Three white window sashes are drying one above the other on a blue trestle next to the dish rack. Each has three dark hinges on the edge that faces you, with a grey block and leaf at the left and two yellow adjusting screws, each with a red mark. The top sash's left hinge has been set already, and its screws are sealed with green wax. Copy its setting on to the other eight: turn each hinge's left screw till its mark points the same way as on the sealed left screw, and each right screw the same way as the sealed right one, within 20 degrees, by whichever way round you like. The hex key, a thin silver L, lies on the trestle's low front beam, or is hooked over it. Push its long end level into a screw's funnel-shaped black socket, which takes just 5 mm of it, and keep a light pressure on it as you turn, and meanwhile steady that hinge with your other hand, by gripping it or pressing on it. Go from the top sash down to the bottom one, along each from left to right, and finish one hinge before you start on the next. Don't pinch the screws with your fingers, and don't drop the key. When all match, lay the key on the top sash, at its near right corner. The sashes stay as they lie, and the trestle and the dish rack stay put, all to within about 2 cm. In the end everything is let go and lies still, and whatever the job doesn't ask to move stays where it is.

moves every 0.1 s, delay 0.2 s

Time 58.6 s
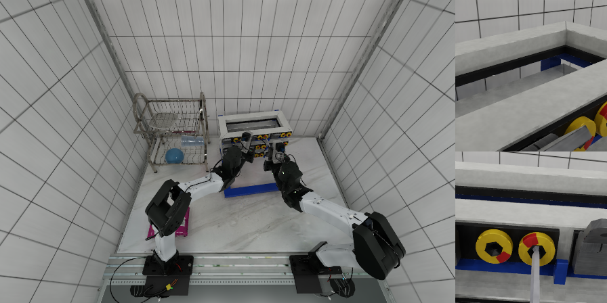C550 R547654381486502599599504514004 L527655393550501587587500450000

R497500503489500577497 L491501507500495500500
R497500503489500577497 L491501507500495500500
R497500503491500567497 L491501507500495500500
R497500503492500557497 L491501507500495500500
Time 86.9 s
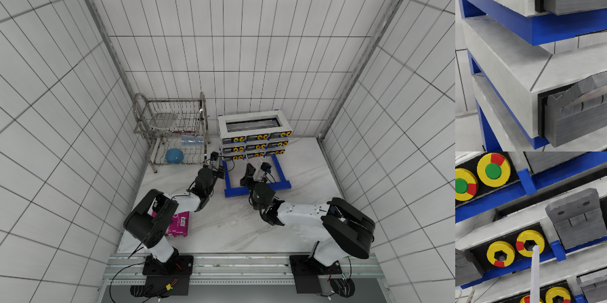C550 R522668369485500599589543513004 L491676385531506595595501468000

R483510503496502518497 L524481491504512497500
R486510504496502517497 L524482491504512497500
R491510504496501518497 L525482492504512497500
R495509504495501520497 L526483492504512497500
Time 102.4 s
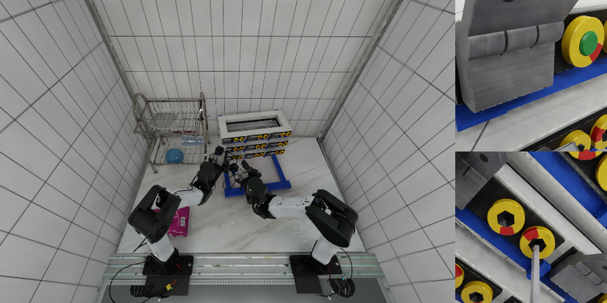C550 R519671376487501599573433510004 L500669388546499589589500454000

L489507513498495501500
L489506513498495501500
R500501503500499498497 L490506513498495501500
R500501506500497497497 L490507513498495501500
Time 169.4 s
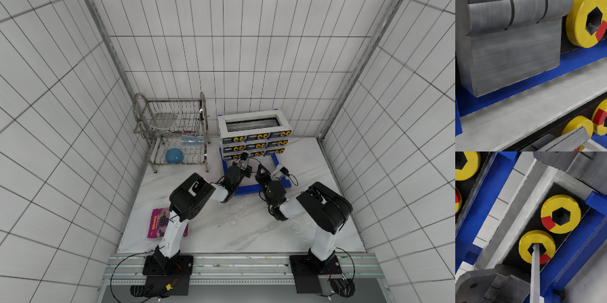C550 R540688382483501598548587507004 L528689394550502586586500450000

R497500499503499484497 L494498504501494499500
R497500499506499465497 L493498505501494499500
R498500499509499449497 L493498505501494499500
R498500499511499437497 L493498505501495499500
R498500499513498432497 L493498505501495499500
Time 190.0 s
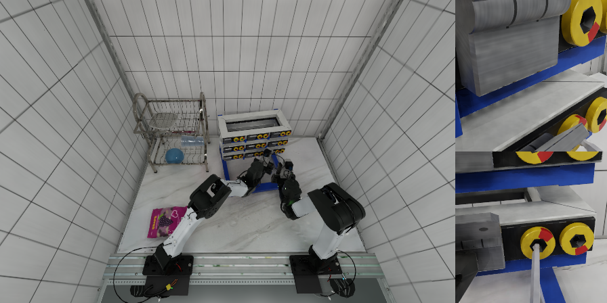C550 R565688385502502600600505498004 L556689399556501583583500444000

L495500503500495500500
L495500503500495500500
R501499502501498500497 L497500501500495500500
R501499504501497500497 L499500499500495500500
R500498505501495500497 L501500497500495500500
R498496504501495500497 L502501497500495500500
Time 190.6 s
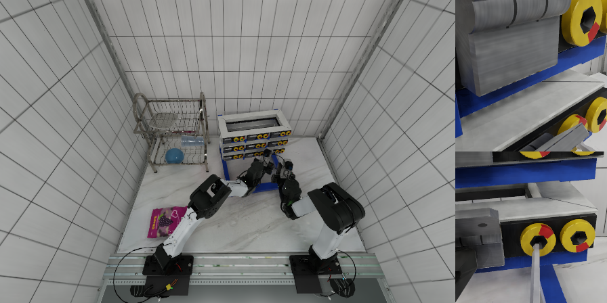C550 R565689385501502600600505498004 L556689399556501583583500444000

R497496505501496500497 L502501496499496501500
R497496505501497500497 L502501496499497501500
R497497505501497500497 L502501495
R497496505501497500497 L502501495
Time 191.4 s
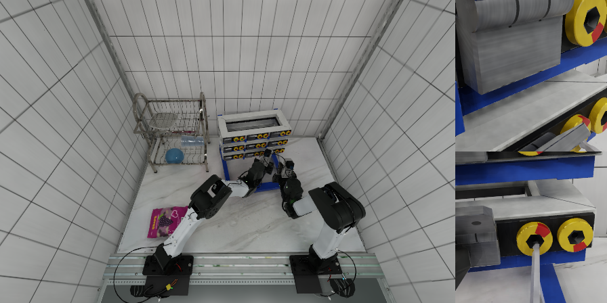C550 R566689386499502600600505501004 L556689399553501585585500447000

R496496505 L503500496
R496496505 L503500496
R496497504 L504500496
R496496505 L504499496
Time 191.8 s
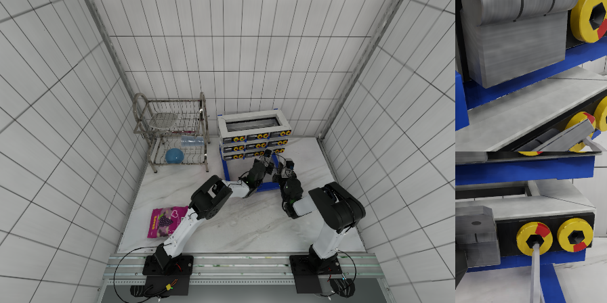C550 R566689386499502600600505501004 L556689399550501586586500450000

R496497505 L504499496
R496497504 L504499497
R496496505 L503498497
R496496505 L503498497
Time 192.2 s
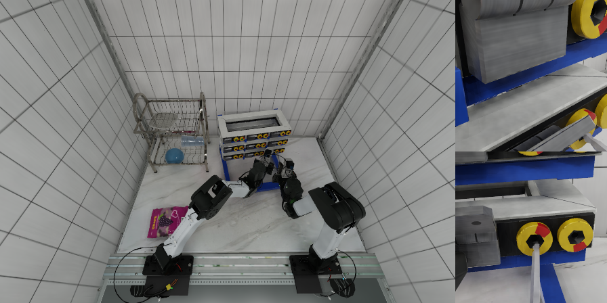C550 R566689386499502600600505501004 L556689399550502587587500450000

R496496505 L503497497
R496496505 L503496497
R496497505 L503496497
R496496505 L503496497
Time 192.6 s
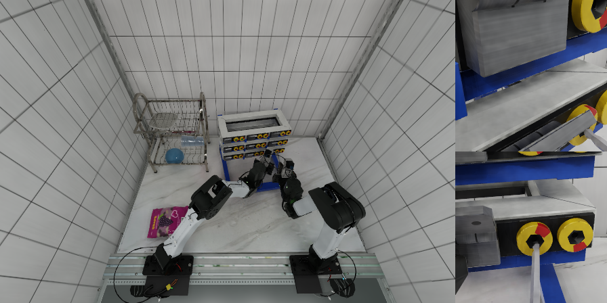C550 R566689386499502600600505501004 L556690399550503587587501450000

R496496505 L502496497
R496497504 L502496498
R496496505 L502496498
R496497505 L502495498
R496496505 L501496498
R496496505 L501495499
R496496505 L501495499
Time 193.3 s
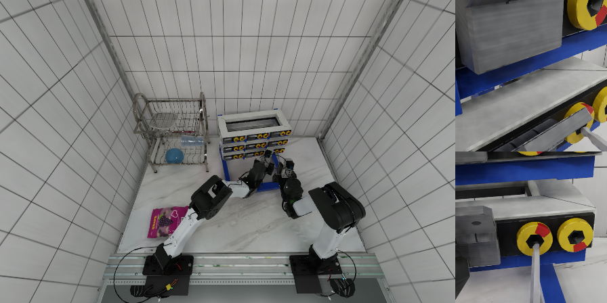C550 R566689386499502600600505501004 L556690399551503586586501449000

R496496505 L498495503
R496496505 L495495505
R496497505 L493495507
R496497505 L491495509
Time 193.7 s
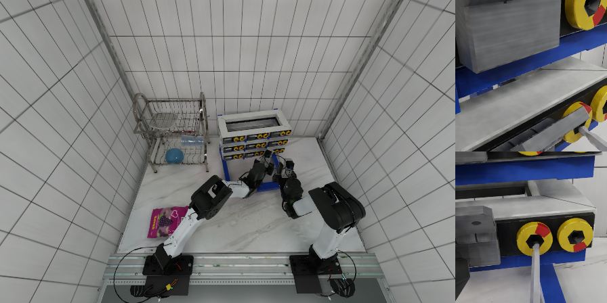C550 R566689386499502600600505501004 L556690399551503586586501449000

R496496505 L491495509
R496496504 L489495511
R496496505 L487495512
R496496505 L487495512501497499500
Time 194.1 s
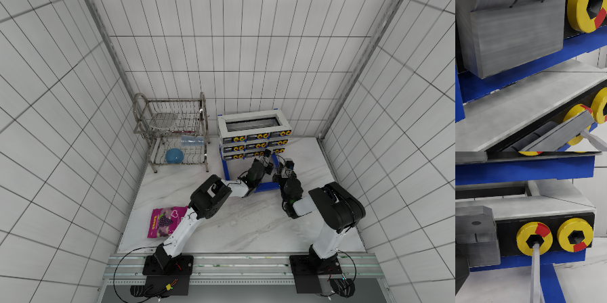C550 R566689386499502600600505501004 L556690399554503584584500446000

R496496505 L487495511501496499500
R496497504 L487495511501495499500
R496496504 L487495511501495499500
R496496504 L487495511501495499500
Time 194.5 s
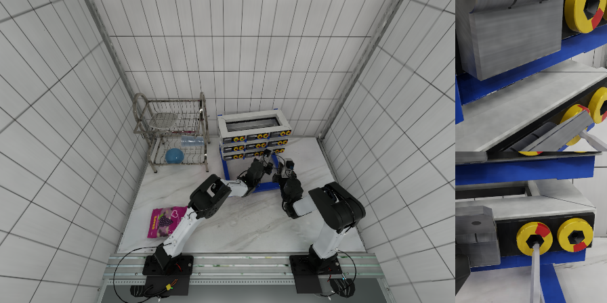C550 R566689386499502600600505501004 L556690399555503583583500445000

R496496505 L487495511501495499500
R496496504 L487495511501495499500
R496496505 L488496511501495499500
R496497505 L488496510501495499500
R497496500 L489496510501495499500
R498496496 L489496510501495499500
R498497491501500500497 L489496509501495499500
R497497488501502500497 L489496509501495499500
R498497487501503500497 L489496510501495499500
R498495488502505500497 L489496509501495499500
R499493491502507500497 L489496510501495499500
R501493495502506501497 L489496509501495499500
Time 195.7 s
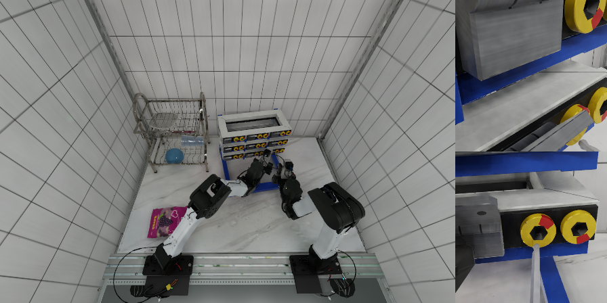C550 R565690385500503600600505500004 L556690399556503583583500444000

R503493498502503501497 L489496509501495499500
R504493501 L489496510501495499500
R502493503502500501497 L489496510501495499500
R501493504 L489496510501495499500
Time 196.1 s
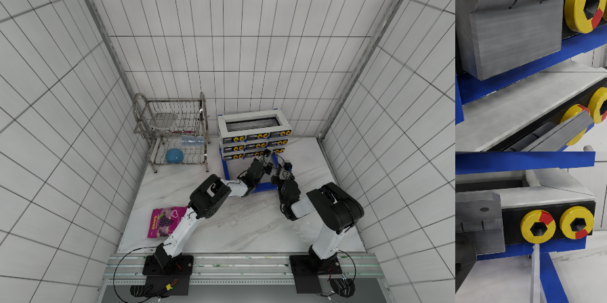C550 R565690384503503600600504497004 L556690399556503583583500444000

R501494504502499500497 L489496509501495499500
R500496502 L489496509501495499500
R499498501 L489496509501495499500
R499498500 L489496510501495499500
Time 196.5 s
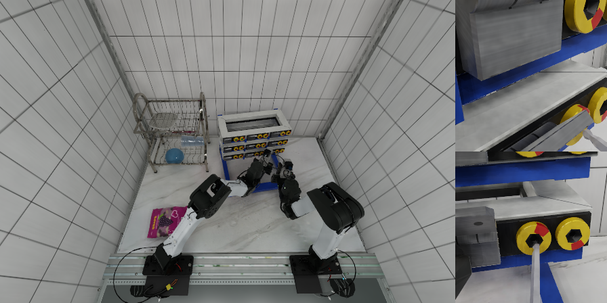C550 R566689385503502600600505497004 L556690399556503583583500444000

L489496510501495499500
L489496509501495499500
L489496509501495499500
L489496510501495499500
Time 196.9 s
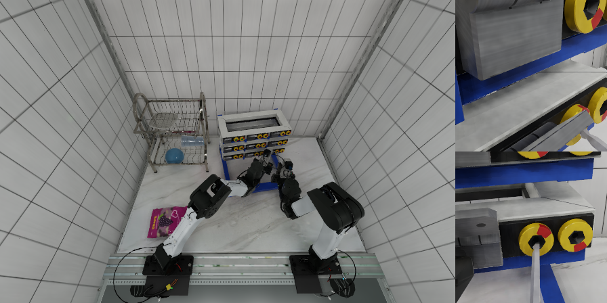C550 R565689385502502600600505498004 L556690399556503583583500444000

L489496510501495499500
L489496510501495499500
L489496510501495499500
R500498503501497500497 L489496510501495499500
R500497506501494500497 L489496509501495499500
R500497506501494501497 L489496510501495499500
R497498505500495501497 L489496510501495499500
R495498504500497501497 L489496510501495499500
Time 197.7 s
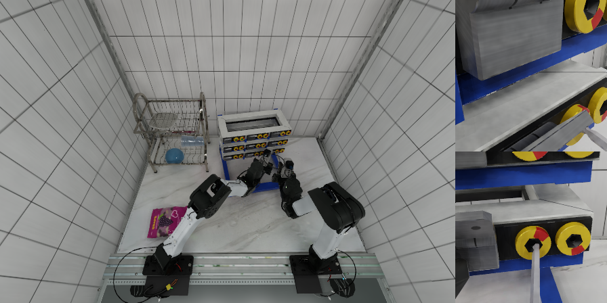C550 R566688386500502600600504500004 L556690399556503583583500444000

R497499504 L489496510501495499500
R497499503 L489496509501495499500
R497499502 L489496510501495499500
R497499502 L489496510501495499500
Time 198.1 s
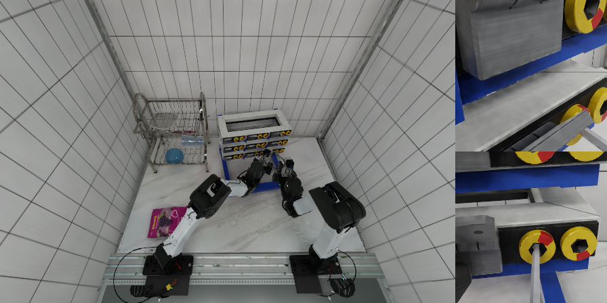C550 R566688387498502600600504502004 L556690399556503583583500444000

R497499502 L489496510501495499500
R498499502 L489496509501495499500
R497499502 L489496509501495499500
R497499502 L489496510501495499500
R497499502500499523497 L489496510501495499500
R497498502499499545497 L489496509501495499500
R497498502498499564497 L489496509501495499500
R496498502498499574497 L489496509501495499500
R496498502498499579497 L489496510501495499500
R496497502498499581497 L489496510501495499500
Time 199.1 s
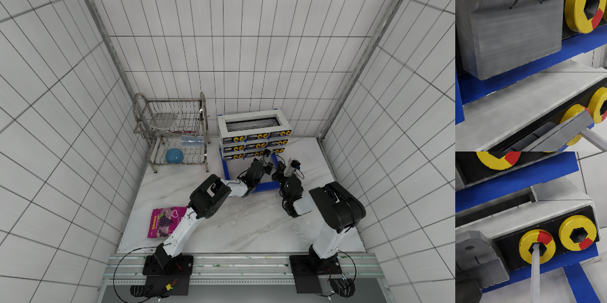C550 R566688387497502600591541502004 L556690399556503583583500444000

R497498502497500582497 L489496510501495499500
R497497502497500582497 L489496510501495499500
R497497502498500571497 L489496510501495499500
R497497502498500560497 L489496510501495499500
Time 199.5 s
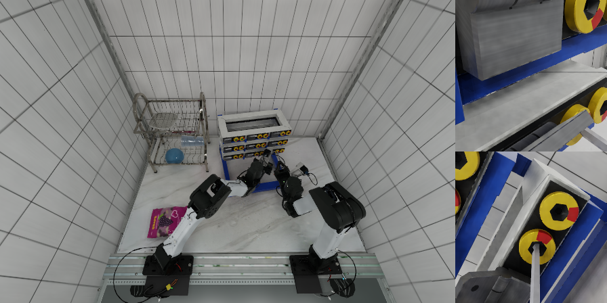C550 R566688387496501600538593500004 L556690399556503583583500444000

R498498497498500540497 L489496509501495499500
R500498492499500525497 L489496510501495499500
R504498485499499513497 L489496510501495499500
R508499478499498507497 L489496509501495499500
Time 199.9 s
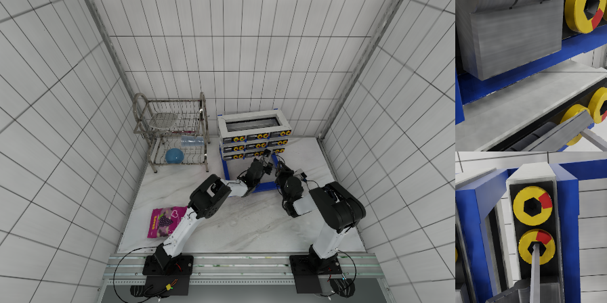C550 R566688387496501600485599499004 L556690399556503583583500444000

R517499479500495500497 L489496509501495499500
R522499485501492495497 L489496510501495499500
R517498491502493494497 L489496510501495499500
R510496495502491491497 L489496510501495499500
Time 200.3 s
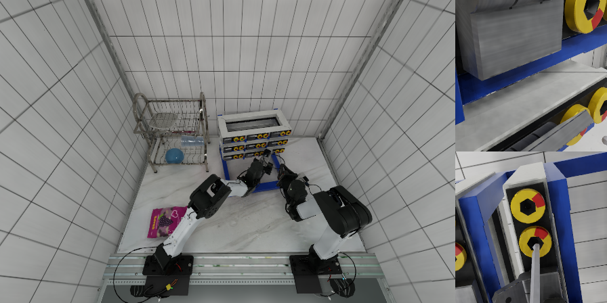C550 R568688383495502600479598497004 L556690399556503583583500444000

R503494497503489489497 L489496510501495499500
R503494498503490490497 L489496509501495499500
R502496499503493488497 L489496510501495499500
R495496500503494486497 L489496509501495499500
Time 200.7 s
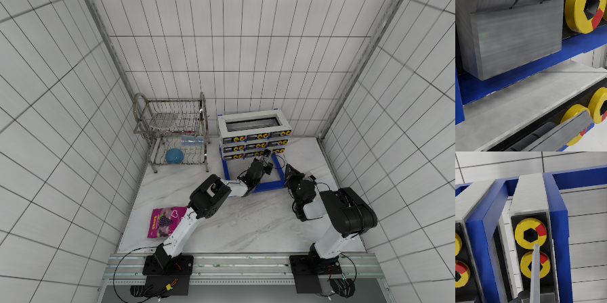C550 R576689382489503599487599496004 L556690399556503583583500444000

R493496502504495484497 L489496510501495499500
R495496505504497482497 L489496509501495499500
R497497507504499482497 L489496510501495499500
R498500508504499482497 L489496509501495499500
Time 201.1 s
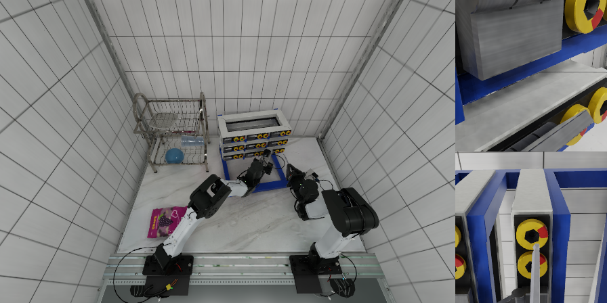C550 R576688383485502599499600498004 L556690399556503583583500444000

R498503507503500481497 L489496510501495499500
R498502506503500481497 L489496510501495499500
R499498504503500486497 L489496510501495499500
R499498504502500491497 L489496509501495499500
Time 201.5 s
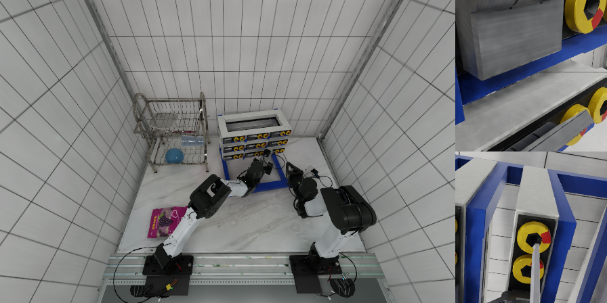C550 R576688385484502599516599501004 L556690399556503583583500444000

R499500503501500495497 L489496509501495499500
R499501502 L489496510501495499500
R499502502 L489496510501495499500
R499502501 L489496510501495499500
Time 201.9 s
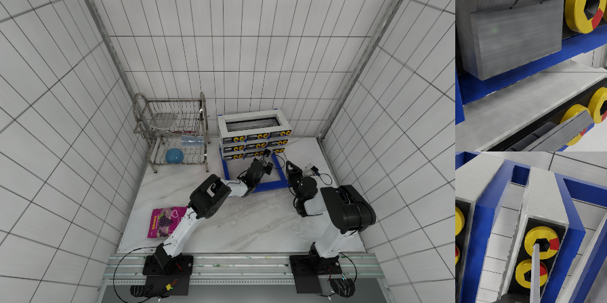C550 R575687386484501599524597503004 L556690399556503583583500444000

R499502501 L489496510501495499500
R499503501 L489496510501495499500
R499502501 L489496510501495499500
L489496510501495499500
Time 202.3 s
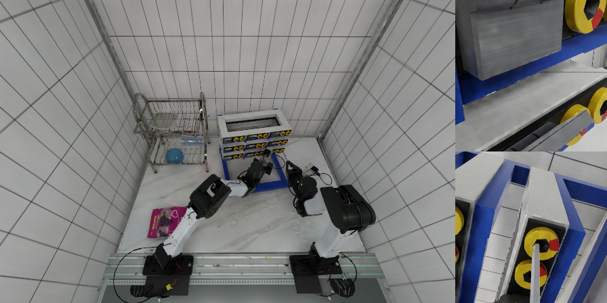C550 R575687386484501599525597503004 L556690399556503583583500444000

L489496509501495499500
L489496510501495499500
L489496510501495499500
R499501502500500498497 L489496510501495499500
R498501505500500496497 L489496510501495499500
R498502506500500496497 L489496510501495499500
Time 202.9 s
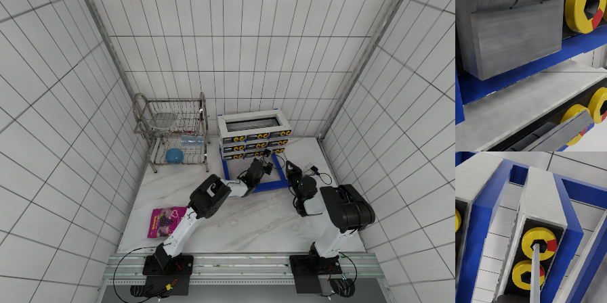C550 R575687387484501599526597503004 L556690399556503583583500444000

R498502505500500497497 L489496510501495499500
R498500505 L489496510501495499500
R499500503 L489496510501495499500
R499500502 L489496510501495499500
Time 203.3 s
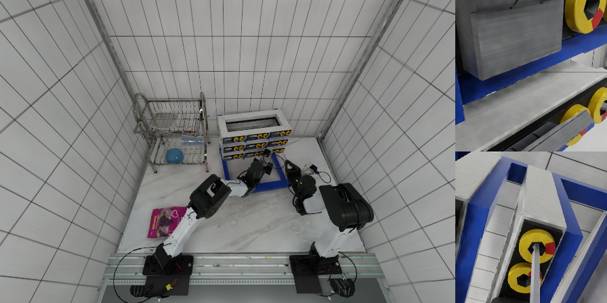C550 R575688388483501599529596504004 L556690399556503583583500444000

R499500502 L489496510501495499500
R499500502 L489496510501495499500
R499500502 L489496510501495499500
R499499502 L489496510501495499500
R499500502 L489496510501495499500
R499500502 L489496509501495499500
R499500502503500478497 L489496509501495499500
R500500502507501457497 L489496510501495499500
R500500502510501440497 L489496510501495499500
R500500503511500431497 L489496509501495499500
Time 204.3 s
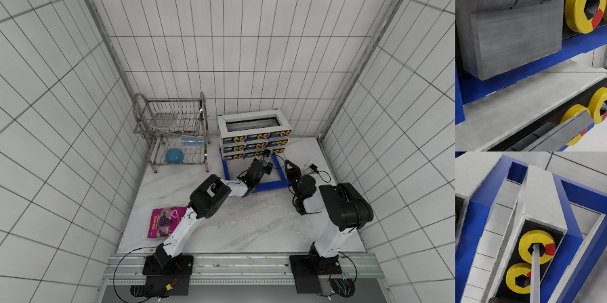C550 R575688388484501599538592505004 L556690399556503583583500444000

R500500502512500427497 L489496510501495499500
R501500503512500425497 L489496509501495499500
R501500503513500424497 L489496509501495499500
R501500502513500423497 L489496510501495499500
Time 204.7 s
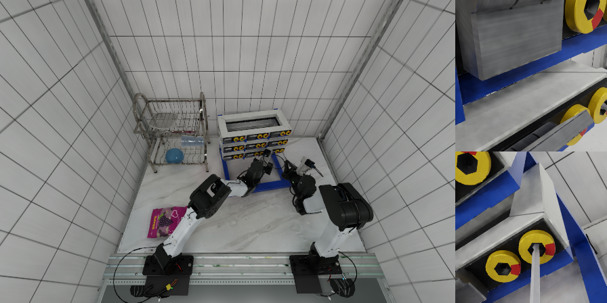C550 R575688388484502599580558512004 L556690399556503583583500444000

R500499502513500423497 L489496510501495499500
R500499502513500423497 L490496509500495499500
R500499502511500434497 L489496509501495499500
R500499502509500444497 L489496510501495500500
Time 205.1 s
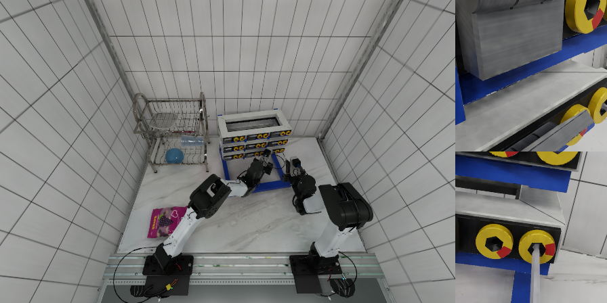C550 R575688388485502599596478515004 L556690399556503583583500444000

R500499502506499464497 L489496509501495500500
R500499502503499479497 L490496509501495499500
R499499502502499490497 L490496509500495499500
R499499502501499496497 L489496510500495499500
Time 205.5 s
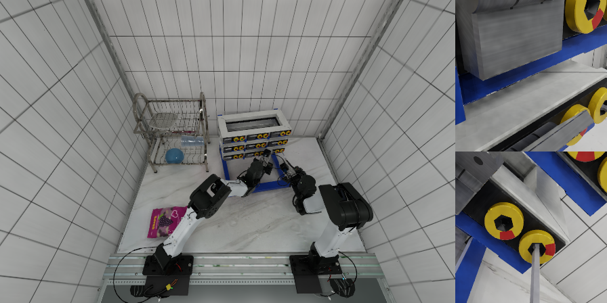C550 R576688388485501599572432512004 L556690399556503583583500444000

R499499502 L489496509501495500500
R499499502 L490496509501495500500
R499499502 L490496509501495500500
R499499502 L489496510501495499500
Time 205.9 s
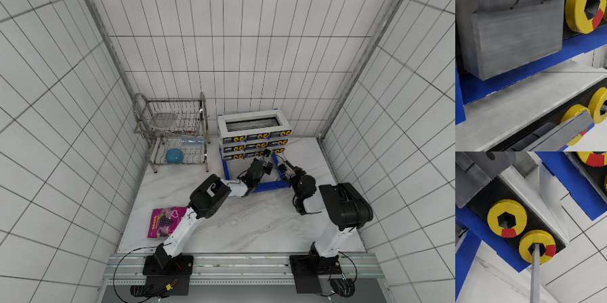C550 R576688388485501599567427511004 L556690399556503583583500444000

R500499497 L496497503500495499500
R501499492 L502497497501495499500
R502499483 L497498491501495500500
R503499475 L492497484501495500500
R503487472498501508497 L484496473500497500500
R503472476497502514497 L482494464
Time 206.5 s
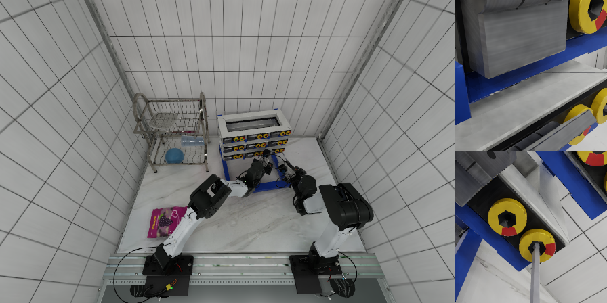C550 R576689387485502599567427512004 L554690399553502585585500447000

R503470483497503516497 L493495464501503499500
R502474488493503519497 L495492464501505499500
R502484493487503521497 L494493463500506499500
R501488497487503519497 L497498465499507501500
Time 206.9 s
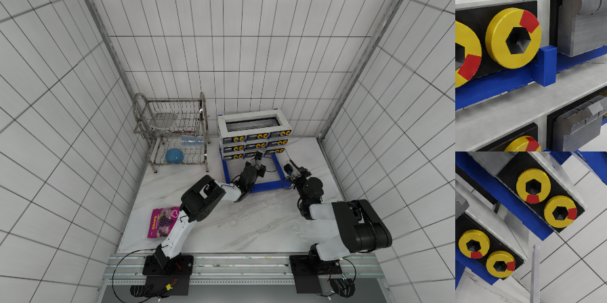C550 R576677381485497599573433509004 L543687394546501589589500454000

R499478497488503520497 L496493464500507500500
R499478497487504522497 L493492464500507500500
R499485496487503519497 L495498466499507501500
R499479496488504520497 L494496467499507501500
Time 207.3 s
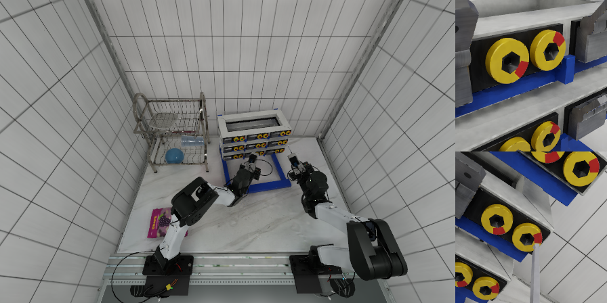C550 R577667381486501599584446512004 L535683387546500589589500454000

R500480496487504522497 L491496467499508501500
R499482496489504519497 L494502469498508502500
R500475495490504521497 L492499469499508502500
R499474494489504522497 L492498467499508502500
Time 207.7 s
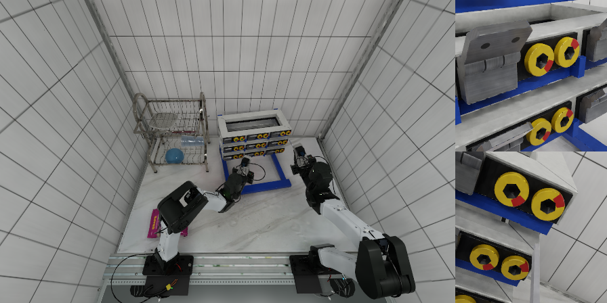C550 R576657381488507599592463514004 L525678380545500589589499455000

R499477494490504519497 L495502469498508503500
R499472493491504520497 L495499468498509502500
R499472493490504522497 L493500468498509503500
R499477494491504519497 L495507470496509504500
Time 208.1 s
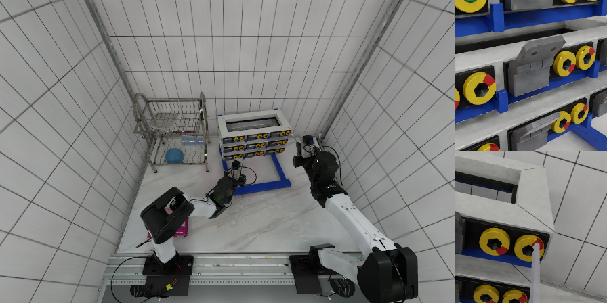C550 R576647381488511599597480514004 L516673373544497590590499456000

R497485507491504521497 L499509473496509504500
R495498520489504523497 L503512475495510505500
R493508534487504525497 L509519479494510507500
R492511538488504526497 L515520484494510507500
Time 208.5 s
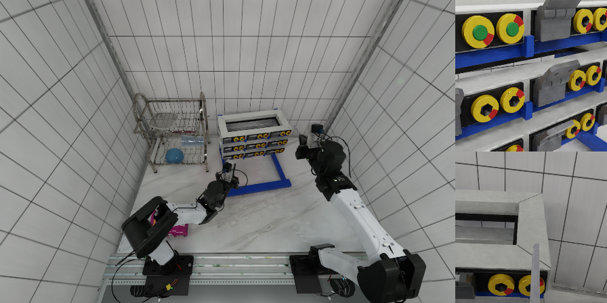C550 R575636381489513599599496512004 L509668368543494590590497457000

R494507527492503522497 L520521488495510506500
R494503527494504522497 L521524489494510506500
R494499530494504523497 L521523489495509506500
R494496527496503520497 L521523489495509506500
